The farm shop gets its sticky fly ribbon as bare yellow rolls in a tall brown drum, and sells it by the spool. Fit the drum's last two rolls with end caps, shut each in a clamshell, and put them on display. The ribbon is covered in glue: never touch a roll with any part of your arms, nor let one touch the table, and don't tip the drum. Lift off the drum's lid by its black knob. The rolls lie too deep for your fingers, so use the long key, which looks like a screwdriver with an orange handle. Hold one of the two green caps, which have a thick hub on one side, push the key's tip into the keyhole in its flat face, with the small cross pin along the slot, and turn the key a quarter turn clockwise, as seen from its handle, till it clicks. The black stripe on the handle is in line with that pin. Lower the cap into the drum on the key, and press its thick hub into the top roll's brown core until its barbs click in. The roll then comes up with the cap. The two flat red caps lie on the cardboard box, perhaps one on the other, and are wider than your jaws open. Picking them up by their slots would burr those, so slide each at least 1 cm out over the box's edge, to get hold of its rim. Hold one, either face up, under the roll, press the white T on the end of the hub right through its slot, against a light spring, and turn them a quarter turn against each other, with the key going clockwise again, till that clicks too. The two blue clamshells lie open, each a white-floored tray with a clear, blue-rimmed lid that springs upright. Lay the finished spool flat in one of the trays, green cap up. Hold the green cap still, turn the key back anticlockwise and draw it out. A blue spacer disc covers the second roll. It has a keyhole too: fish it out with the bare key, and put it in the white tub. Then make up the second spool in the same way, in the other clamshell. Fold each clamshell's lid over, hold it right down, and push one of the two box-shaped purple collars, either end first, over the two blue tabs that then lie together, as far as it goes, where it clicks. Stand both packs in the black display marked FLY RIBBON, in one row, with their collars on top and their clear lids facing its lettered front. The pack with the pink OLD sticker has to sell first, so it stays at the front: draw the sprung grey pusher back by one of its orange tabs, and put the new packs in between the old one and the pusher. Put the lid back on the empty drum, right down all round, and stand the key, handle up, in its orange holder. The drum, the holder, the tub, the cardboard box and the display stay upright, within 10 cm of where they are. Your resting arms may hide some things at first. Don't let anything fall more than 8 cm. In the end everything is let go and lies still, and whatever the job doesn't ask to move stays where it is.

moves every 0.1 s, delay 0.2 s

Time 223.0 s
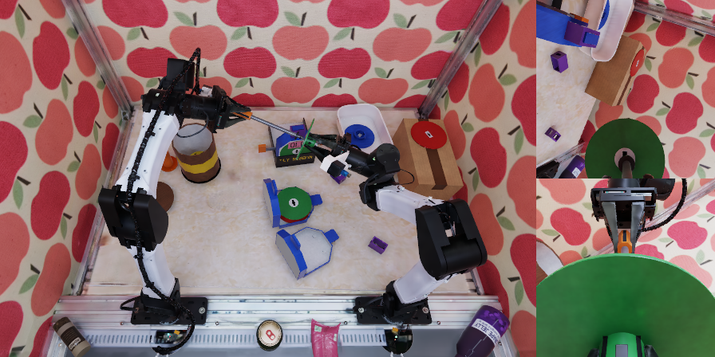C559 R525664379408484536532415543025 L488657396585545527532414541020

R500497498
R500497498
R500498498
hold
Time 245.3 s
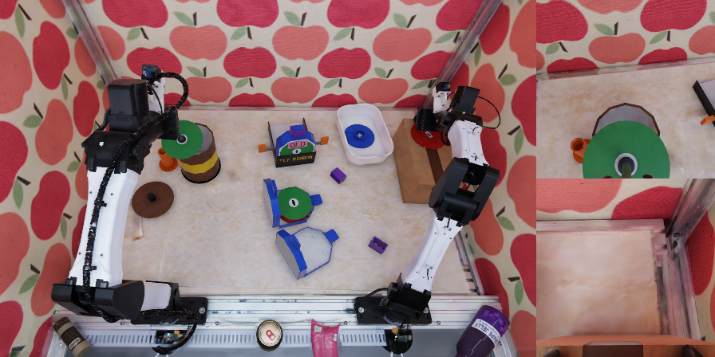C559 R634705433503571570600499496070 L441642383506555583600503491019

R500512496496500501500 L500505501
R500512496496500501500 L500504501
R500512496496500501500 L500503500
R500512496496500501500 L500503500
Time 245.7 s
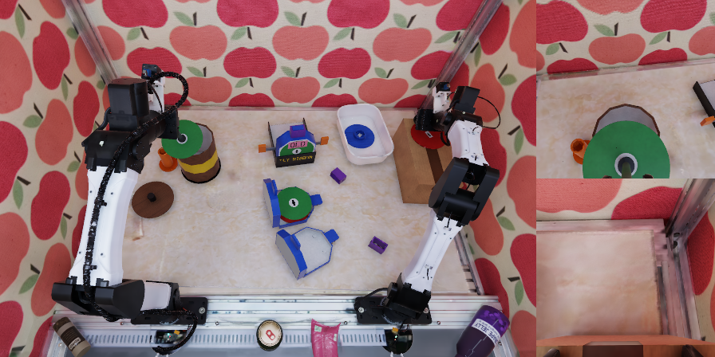C559 R634705433503571570600499496070 L441642383506555583600503491019

R500512496496500501500 L500502499
R500512496496500501500
R500512496496500501500
R500512496496500501500
R500512496496500501500
R500512496496500501500
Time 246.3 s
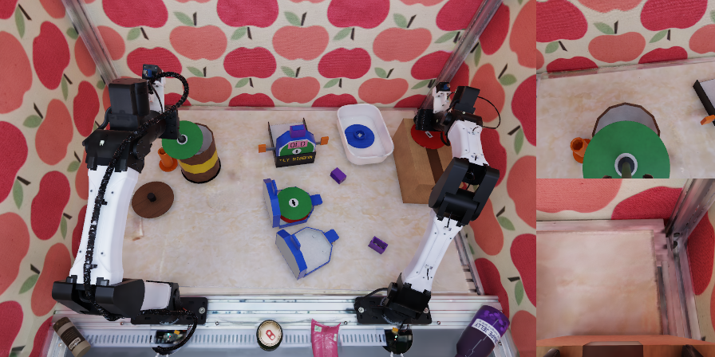C559 R634705433503571570600499496070 L441643383506556583600502491019

R500512496496500501500
R500512496496500501500
R500512496497500501500
R500512495
R499512492
R499513488497499500500
R498515480495499500500
R498516474494499501500
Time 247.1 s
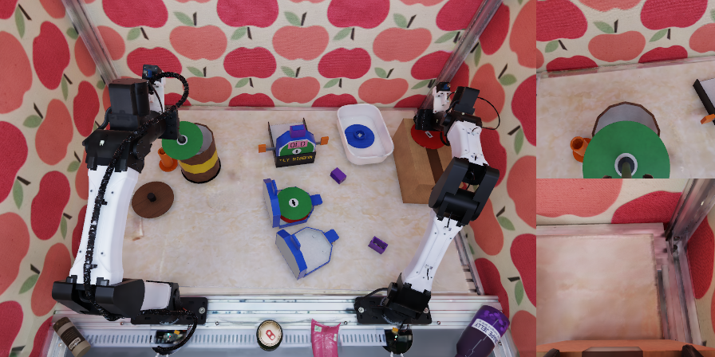C559 R634705434503569572600500496070 L441643383506556583600502491019

R498517466491499501500
R495518460489499502500
R495518455487499503500
R497519454487499503500
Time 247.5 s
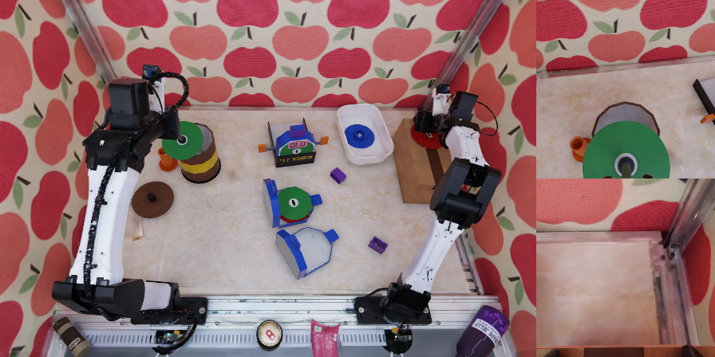C559 R634704433505565576600498496070 L441643383506556583600502491019

R498519453487499503500
R498519453487499503500
R499519452486500504500
R499520452486500504500
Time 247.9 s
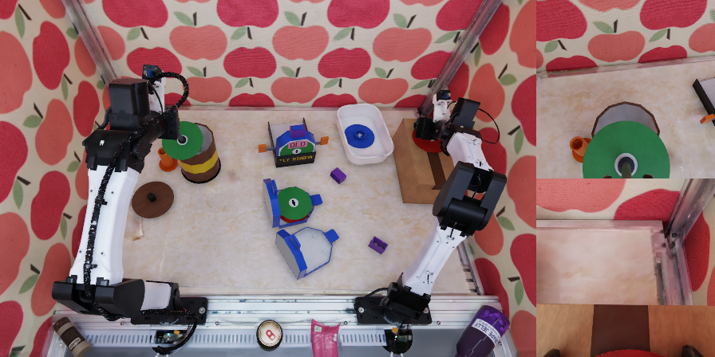C559 R632704426504565575600497497070 L441643383506556583600502491019

R500520451486501504500
R499520450486501504500
R499520450486501504500
R499520450486501504500
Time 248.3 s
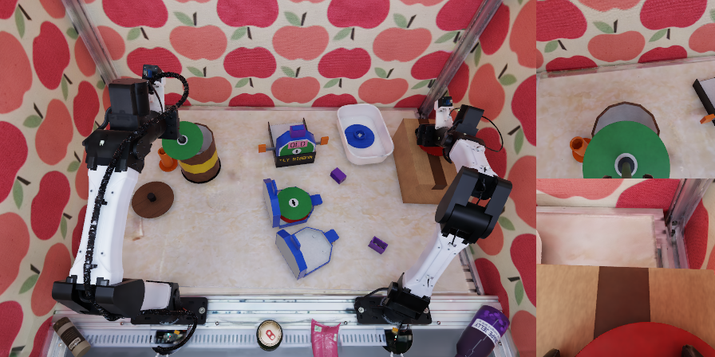C559 R632704419504566575600497498070 L441643383506556583600502491019

R499520450486501504500
R499520450486501504500
R498521450486501505500
R497521450486501505500
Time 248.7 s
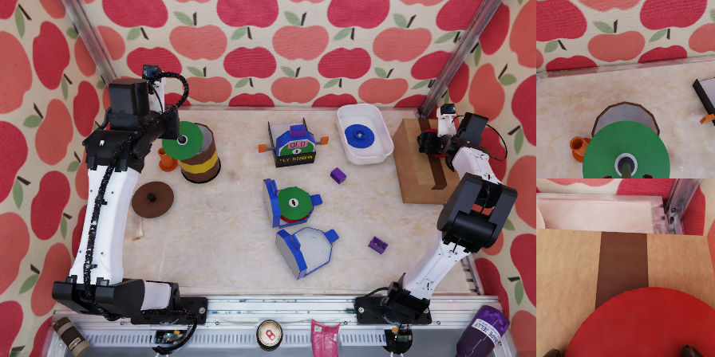C559 R632704412504567574600496498070 L441643383506556583600502491019

R497520451486501505500
R496520452486501505500
R496519455486501505500
R496518457486501505500
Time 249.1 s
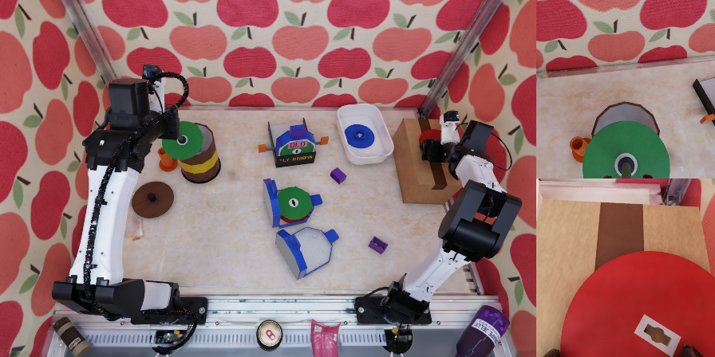C559 R632704404504567574600496498070 L441643383506556583600502491019

R496518459486502505500
R495518460486502505500
R495516464486502505500
R495513467487502505500
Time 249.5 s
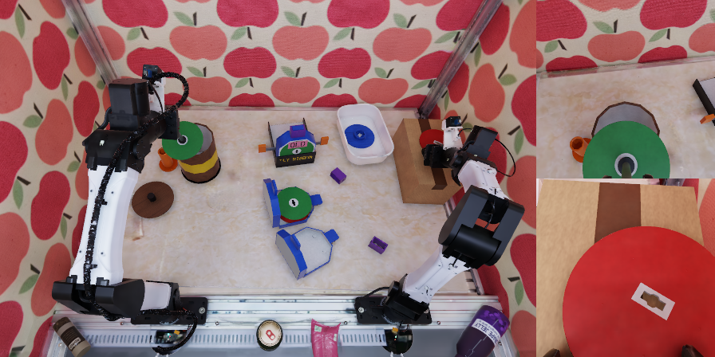C559 R632704400504568573600497498070 L441643383506556583600502491019

R495509470487502505500
R495505470487501505500
R495498471487501505500
R494491472488501505500
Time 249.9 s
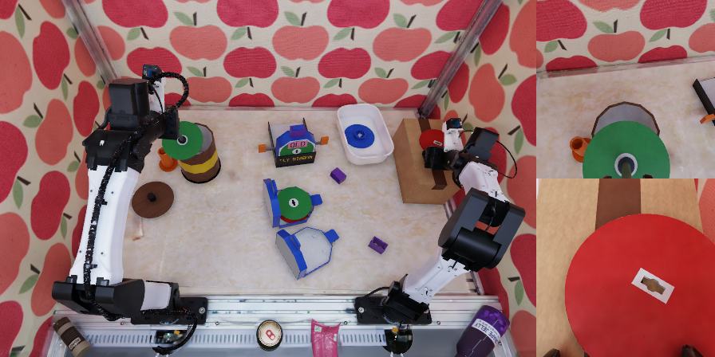C559 R632704397504570571600497498070 L441643383506556583600502491019

R496478474492498501500
R497465477496495496500
R500460476503484483469
R502455477509474470469
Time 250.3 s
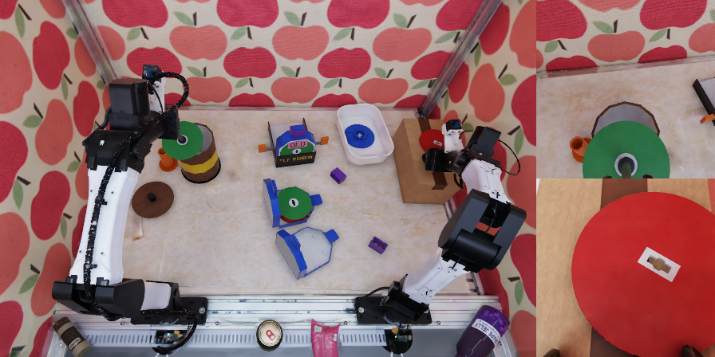C559 R631705393502576565600499499070 L441643383506556583600502491019

R503454474514468460483
R501457474515464455500
R500455478516463452500
R501452482517463449500
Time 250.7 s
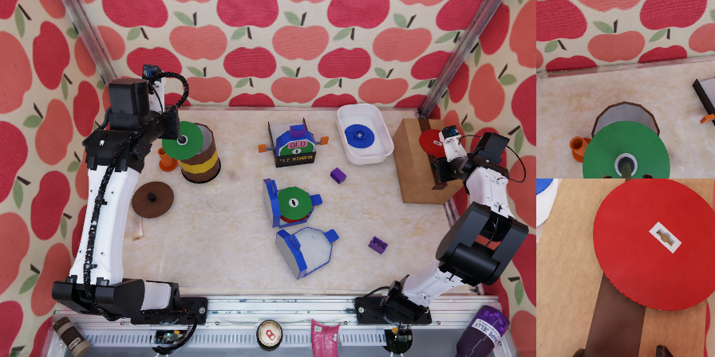C559 R631701384505575566595477519040 L441643383506556583600502491019

R499455479520468449500
R496460475522472450500
R493469469523476451500
R493471468524478451500
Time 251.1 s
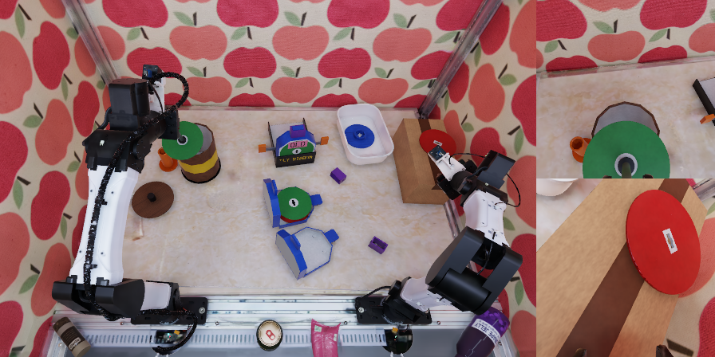C559 R631698375511565575567439542040 L441643383506556583600502491019

R493478471522482454500
R493483475520485457500
R495486483515489468500
R498487489512492477500
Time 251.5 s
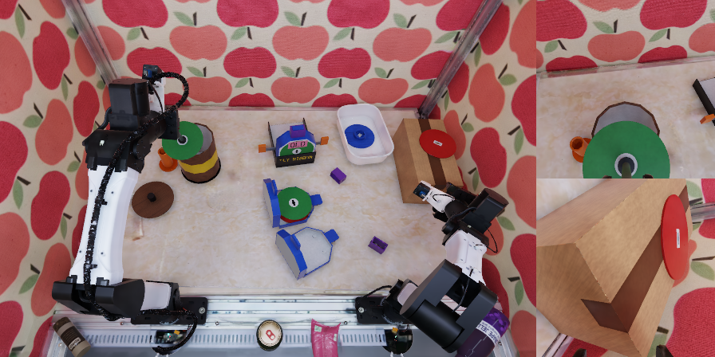C559 R628702362518549585533415542040 L441643383506556583600502491019

R501478497510494483500
R501475501509495487500
R501472503509496490500
R500473503508497492500
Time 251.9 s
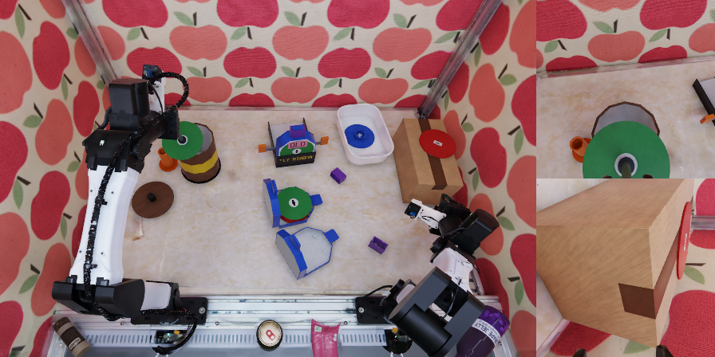C559 R626707357521543588516410540040 L441643383506556583600502491019

R500476502507498493500
R500477502507498494500
R500481502506498495500
R501488502504499497500
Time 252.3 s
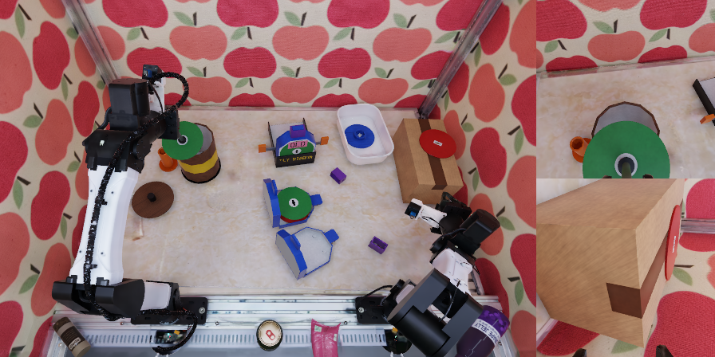C559 R626704357521539590512408537040 L441643383506556583600502491019

R501494501
R501496501
R501497500
hold
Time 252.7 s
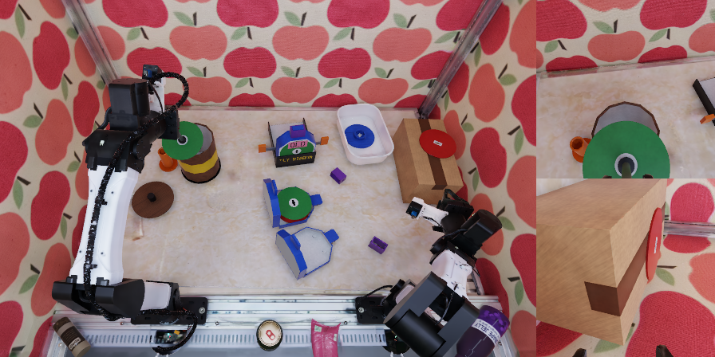C559 R626701358521534592508406533040 L441643383506556583600502491019

hold
hold
hold
R502502501497503508500
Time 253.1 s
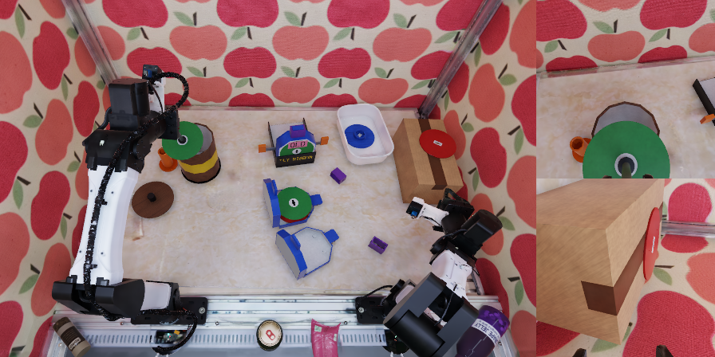C559 R626700358521534592508406533040 L441643383506556583600502491019

R503505502495506515500
R505501509491512527500
R507500514488516536500
R508493522485521544500
R509491525483526549500
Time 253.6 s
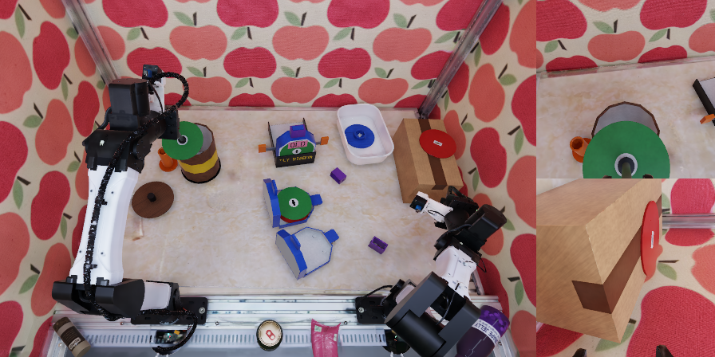C559 R628697360521538590520408534040 L441643383506556583600502491019

R509493532484528548500
R509499537486528546500
R508512541489527543500
R507517545492527541500
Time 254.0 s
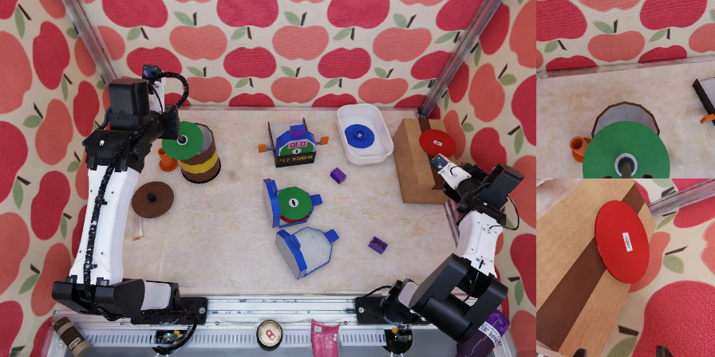C559 R633686373519553583559426533040 L441643383506556583600502491019

R506519547493527538500
R506516549494527536500
R507513550495528535500
R506513549494528534500
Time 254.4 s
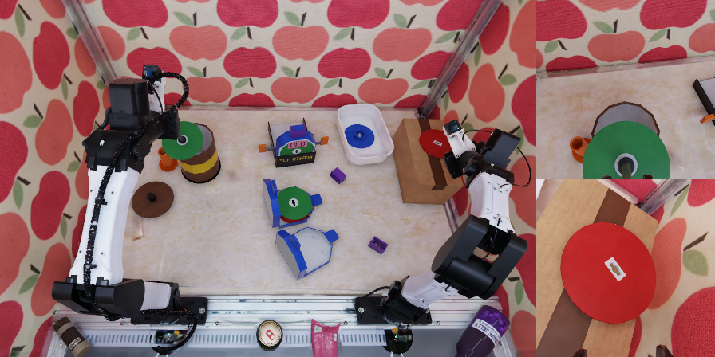C559 R636688390515564576587456520040 L441643383506556583600502491019

R505515548493528533500
R504517548492527532500
R503520543491524528500
R502523539490521525500
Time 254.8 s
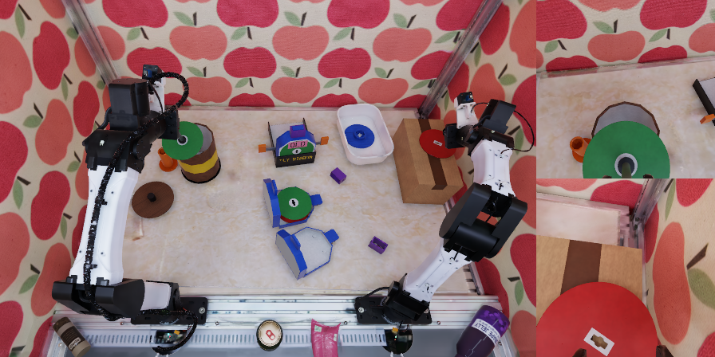C559 R640688409513568572599484497040 L441643383506556583600502491020

R499532524487514517500
R497540512485507510500
R495545503484503507500
R495543503485502504500
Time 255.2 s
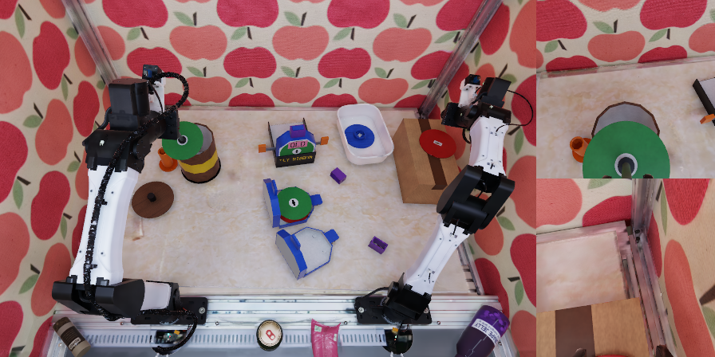C559 R644690424511572568598503481040 L441643383506556583600502491020

R495536504489501503500
R494531503492501502500
R493529500494500501500
R494529499494500501500
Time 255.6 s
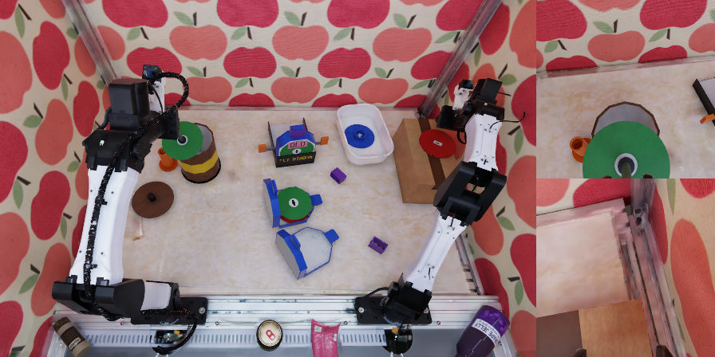C559 R644699426509579561598505479040 L441643383506556583600502491020

R494529498494500501500
R494525498495500501500
R494521498496500500500
R494519497496500500500
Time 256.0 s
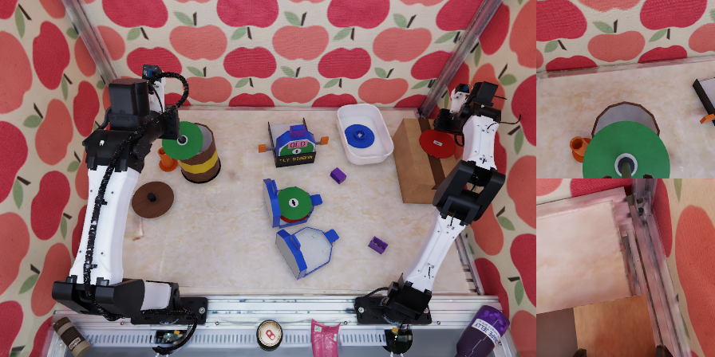C559 R644703426508580559598506479040 L441643383506556583600502491020

R493516492496500500500
R491517485494500501500
R489518477492500501500
R488518471490500502500
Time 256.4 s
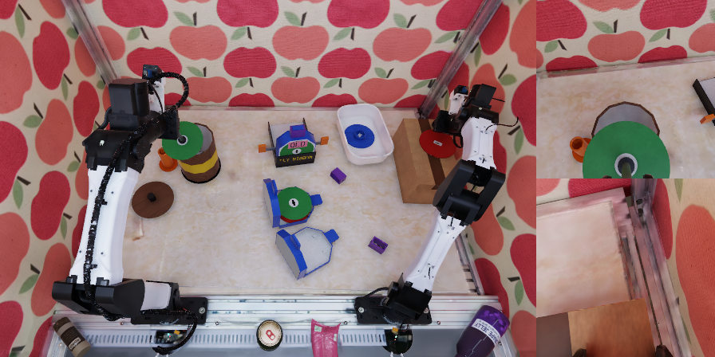C559 R644705426509579561598505479040 L441643383506556583600502491020

R487519466489500503500
R486519464488500503500
R486519464488500503500
R488520462488500503500
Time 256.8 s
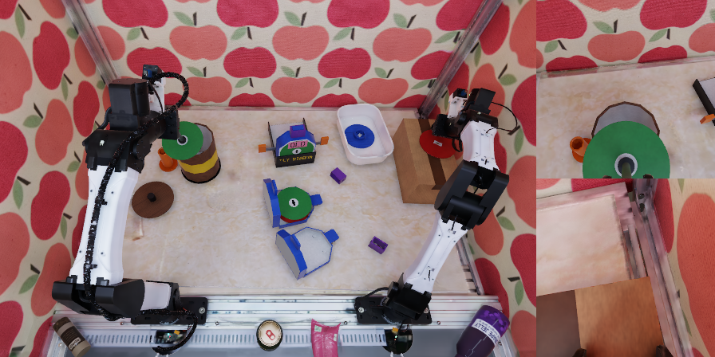C559 R642705423509579561598504479040 L441643383506556583600502491020

R489520462488500503500
R490520460488500503500
R490521460487500503500
R490521459487500504500
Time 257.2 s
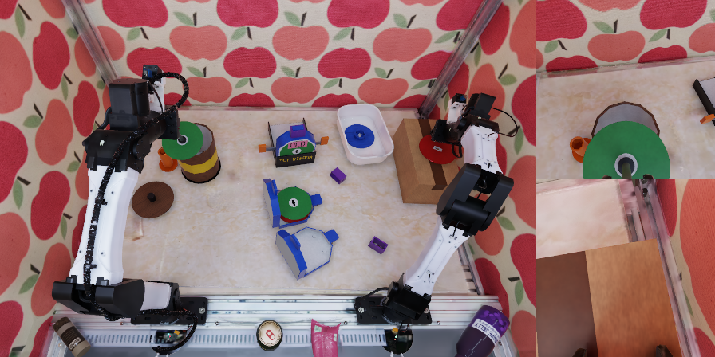C559 R640704416509580560598504480040 L441643383506556583600502491020

R489521459487500504500
R489522458487500504500
R488521458487500504500
R487522459487500504500
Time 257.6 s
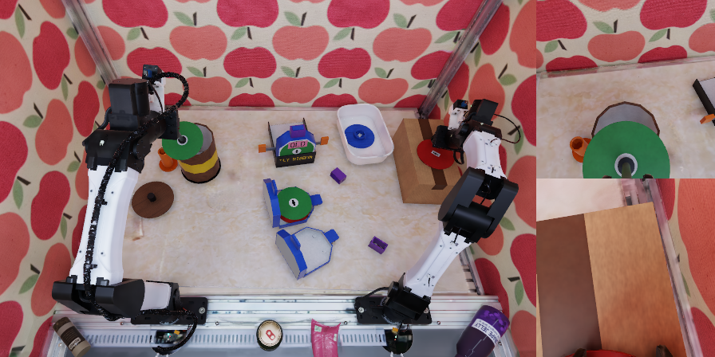C559 R639704410509581558598504480040 L441643383506556583600502491020

R487521460487500504500
R488520462487500504500
R488519463488500504500
R488518464488500504500
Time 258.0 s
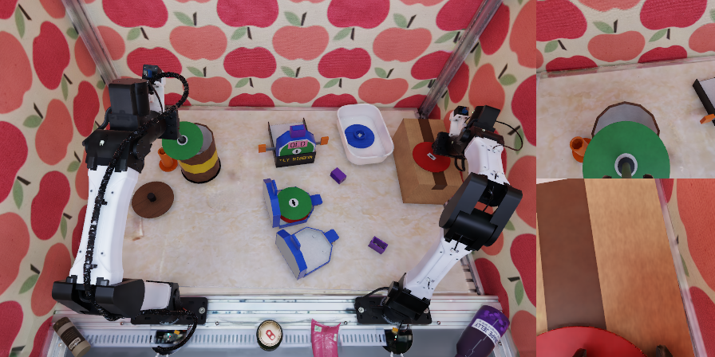C559 R638704403509582556598504479040 L441643383506556583600502491020

R488518465488500504500
R489518468488500504500
R489513472488500504500
R489508474489500504500
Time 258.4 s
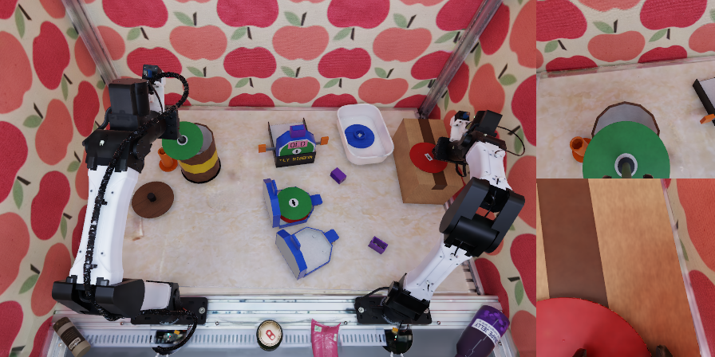C559 R637704398508583555598504479040 L441643383506556583600502491020

R490501478490499504500
R491494481492499503500
R493479485498496499500
R496465489505494495500
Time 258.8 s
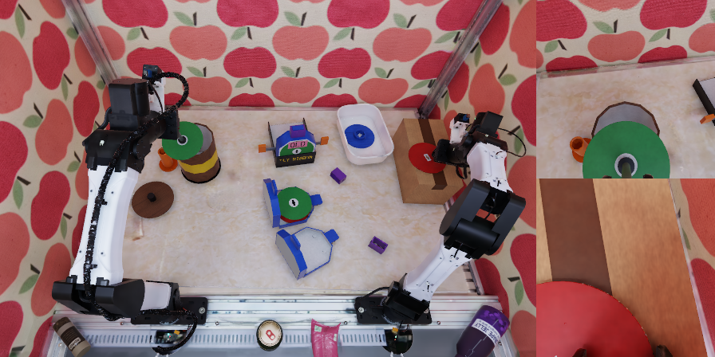C559 R635705395507585552598505479040 L441643383506556583600502491020

R496460485510482483500
R495461480514471473500
R493475473512463464500
R493484473511460458500
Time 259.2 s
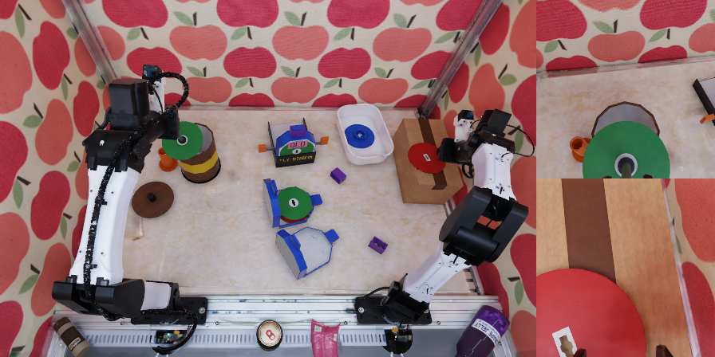C559 R635696392509582557599498487040 L441643383506556583600502491020

R494487476511460454500
R494485478511460451500
R494484477513462449500
R492485476514465447500
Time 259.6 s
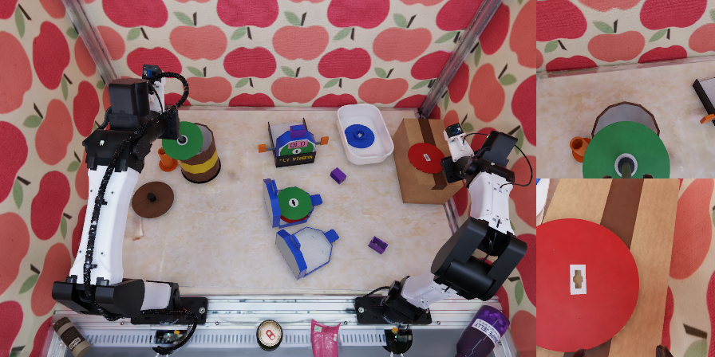C559 R633692381514571569591463520040 L441643383506556583600502491020

R489496470515468448500
R486502467516471448500
R487507467513476452500
R487507470511479456500
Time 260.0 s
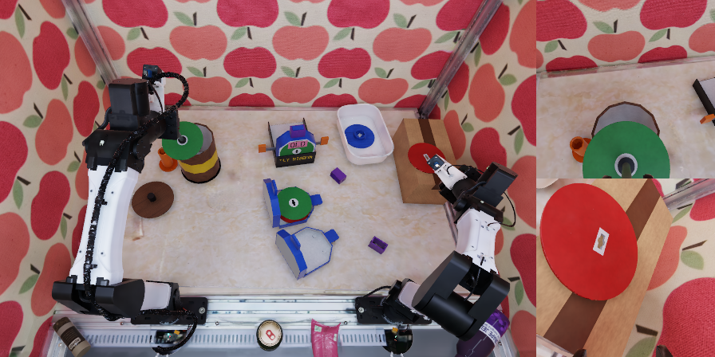C559 R630692369520553582554424536040 L441643383506556583600502491020

R491504480508485467500
R494506485505491478500
R495504494503494488500
R496502498502496493500
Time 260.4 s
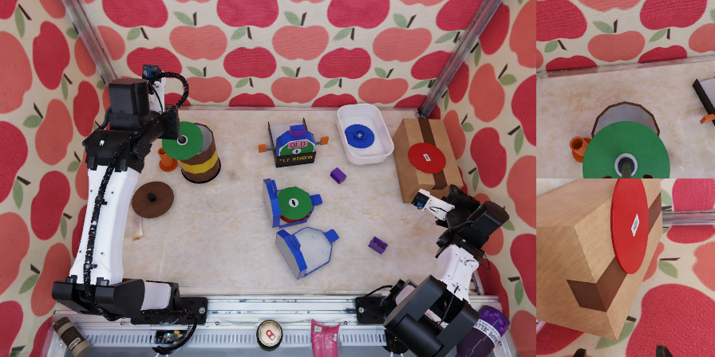C559 R628697358522538590517408535040 L441643383506556583600502491020

R497501500501497496500
R497503500
R497505499
R497506499
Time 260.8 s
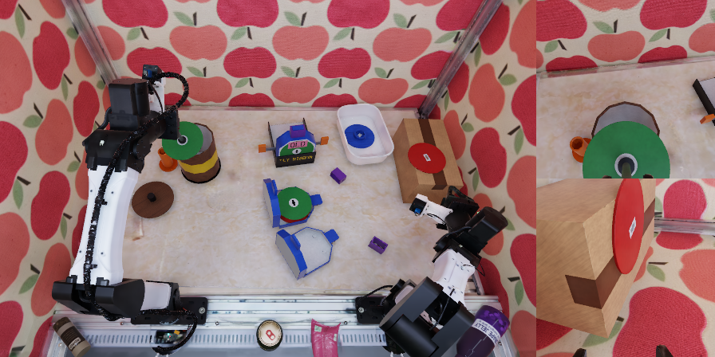C559 R627696357522533592508406533040 L441643383506556583600502491020

R498505499
R499503499
hold
hold
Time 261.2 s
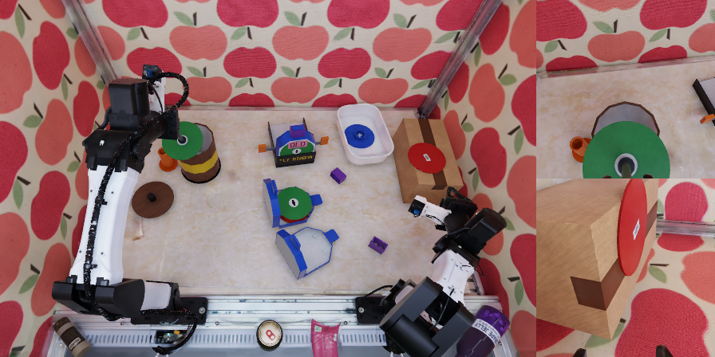C559 R627697357521534592507406533040 L441643383506556583600502491020

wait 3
R500506496495507502500
R500512491491514503500
R489510488489521500500
R479510486489527499500
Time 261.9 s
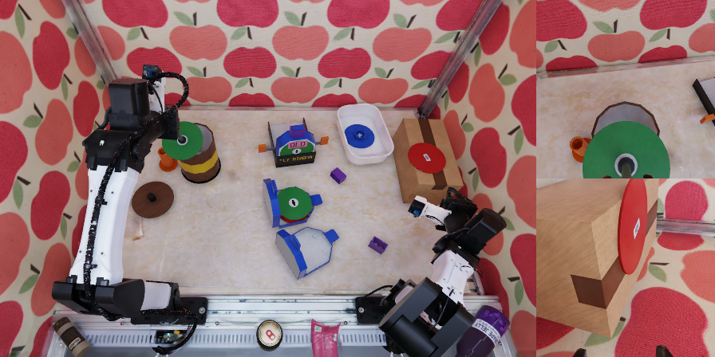C559 R627697357523534591507406533040 L441643383506556583600502491020

R467502487499532495500
R465496487510538492500
R475500492516543491500
R484497498521547490500
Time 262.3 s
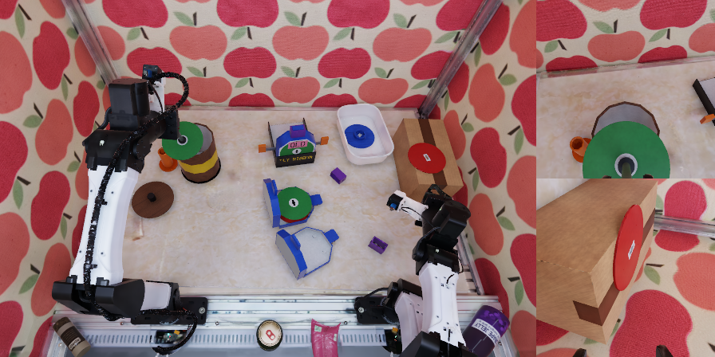C559 R611695358534533588504406534040 L441643383506556583600502491020

R492496516526548489500
R497493531530546490500
R511492542532547493500
R518482552536545496500
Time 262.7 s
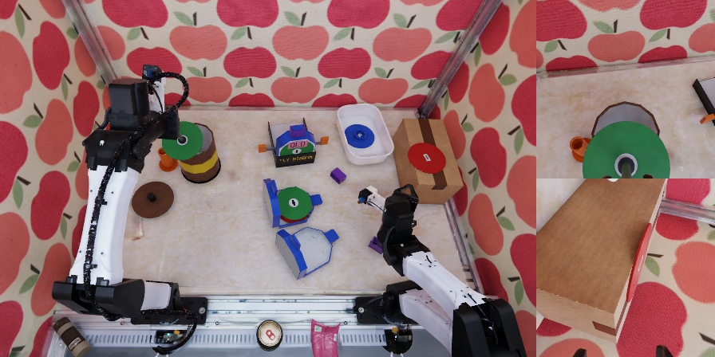C559 R601704363556527578498406533040 L441643383506556583600502491020

R517477562538542500500
R518485557532538501500
R522488534522530502500
R521494516511522501500
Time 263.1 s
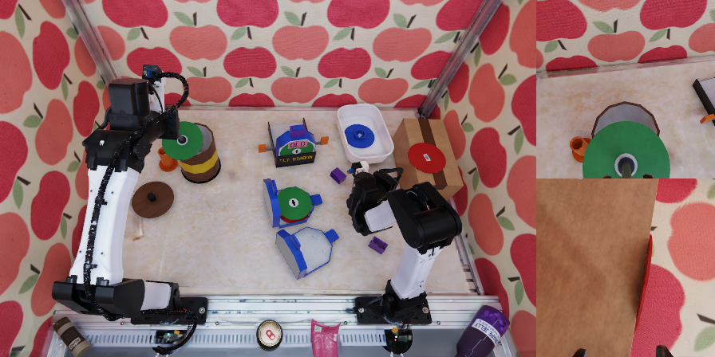C559 R603708383583506556498401514040 L441643383506556583600502491020

R519498502504515501500
R517501502501511500500
R513504503499507500500
R510506503498505500500
